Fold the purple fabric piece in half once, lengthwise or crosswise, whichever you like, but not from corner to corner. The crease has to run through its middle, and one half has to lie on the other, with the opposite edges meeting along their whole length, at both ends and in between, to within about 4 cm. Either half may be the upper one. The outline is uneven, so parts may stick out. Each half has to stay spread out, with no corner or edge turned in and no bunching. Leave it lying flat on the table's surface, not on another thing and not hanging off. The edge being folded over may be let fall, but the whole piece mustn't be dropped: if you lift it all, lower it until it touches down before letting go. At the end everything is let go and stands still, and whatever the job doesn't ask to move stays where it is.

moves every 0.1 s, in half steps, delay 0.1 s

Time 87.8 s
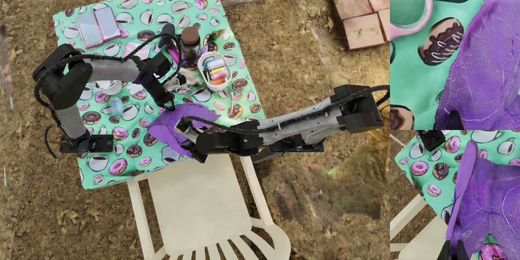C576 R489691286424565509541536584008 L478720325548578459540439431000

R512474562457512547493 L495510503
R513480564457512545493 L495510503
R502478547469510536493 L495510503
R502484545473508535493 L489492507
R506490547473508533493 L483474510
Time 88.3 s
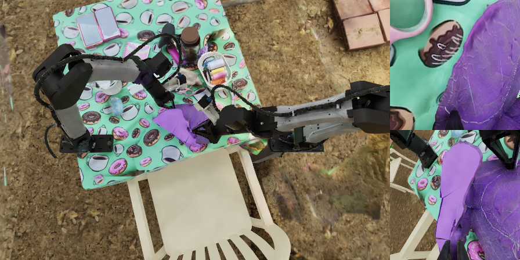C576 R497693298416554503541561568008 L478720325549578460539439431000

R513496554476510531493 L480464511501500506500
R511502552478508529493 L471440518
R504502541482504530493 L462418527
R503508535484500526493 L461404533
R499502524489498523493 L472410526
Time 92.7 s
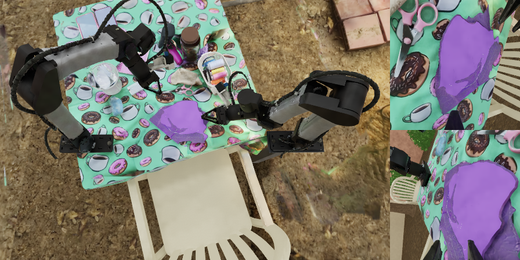C576 R506706314407538501534582545028 L468697333546579460540441430000

R530474500500500500505
R549446499
R561432496
R548462490497496494500
R533510482492492485500
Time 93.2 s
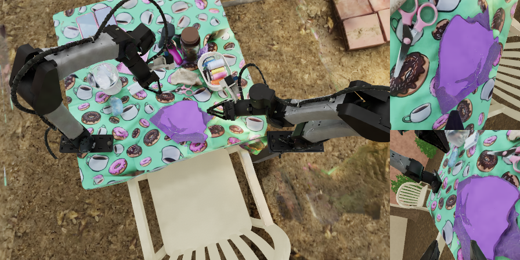C576 R511695316405532505530583547032 L468697333546579460540441430000

R519550480487492476500
R514546486491494481500
R507520491495494491500
R505510493499494496500
R503506494
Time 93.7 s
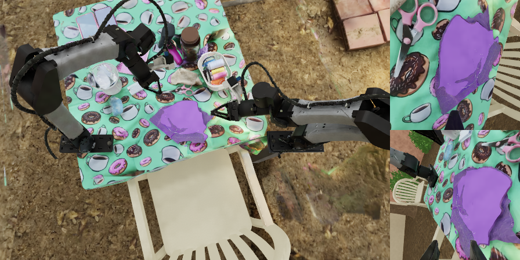C576 R515695315407537503534582545032 L468697333546579460540441430000

R501502496
hold
hold
R498496502
R498496502
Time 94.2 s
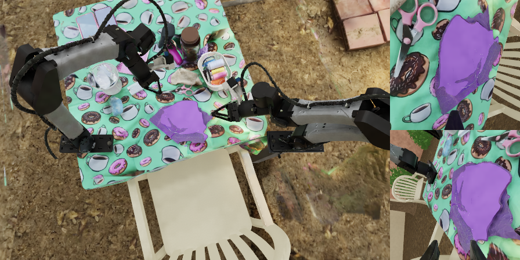C576 R515696314408538501534582545032 L468697333546579460540441430000

R497496504
R497496504
R498496502
R498496502
R498496502
R498496502
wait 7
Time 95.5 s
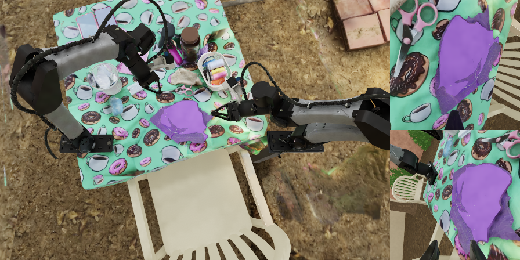C576 R515696314408538501534582545032 L468697333546579460540441430000

hold
hold
hold
hold
hold
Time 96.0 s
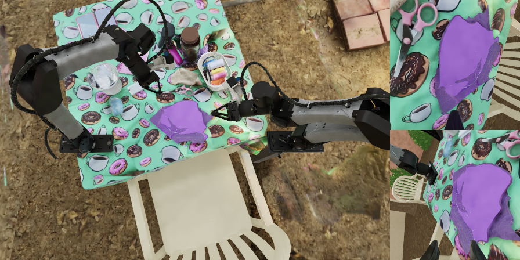C576 R515696314408538501534582545032 L468697333546579460540441430000

hold
hold
hold
hold
hold
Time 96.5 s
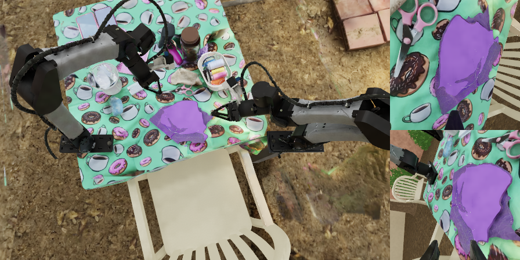C576 R515696314408538501534582545032 L468697333546579460540441430000

done
